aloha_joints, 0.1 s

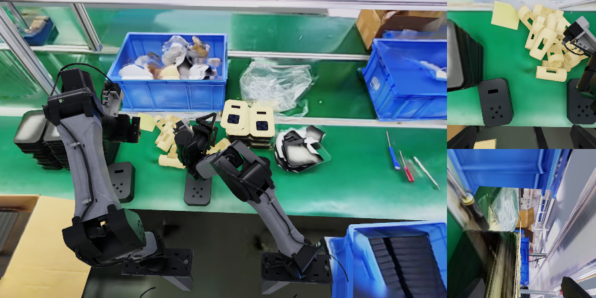R joints 48 137 81 53 75 -88, 465 64 109, 89 -46 -3, 4 2 100, 73. L joints 24 79 95 -81 11 21, 279 302 278, 45 0 -89, 1 -100 0, 92. Camera -137 -2 846, 55 3 -83, 4 -100 -1
[0.414, 1.376, 1.661, -1.408, 0.193, 0.366, 1.00, 0.840, 2.391, 1.408, 0.926, 1.301, -1.538, 0.79]

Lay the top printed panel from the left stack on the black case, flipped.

[0.414, 1.376, 1.661, -1.408, 0.193, 0.366, 1.00, 0.819, 2.381, 1.379, 0.958, 1.234, -1.538, 0.67]
